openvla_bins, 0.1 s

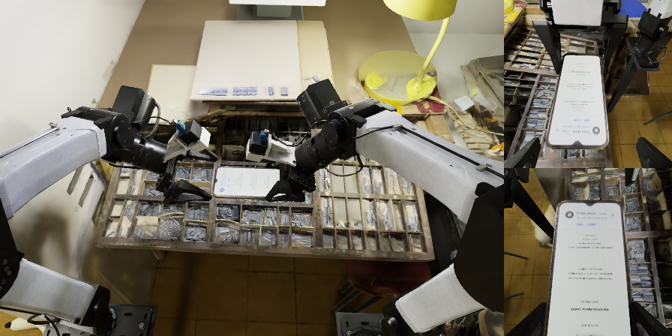R 40 27 666, -62 44 65, 4 -81 59, 77. L -86 17 642, 86 34 37, -5 79 -60, 94. Camera 736, 1 -58 -82

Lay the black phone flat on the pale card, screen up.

128 128 128 128 128 128 179 131 130 132 128 129 127 254
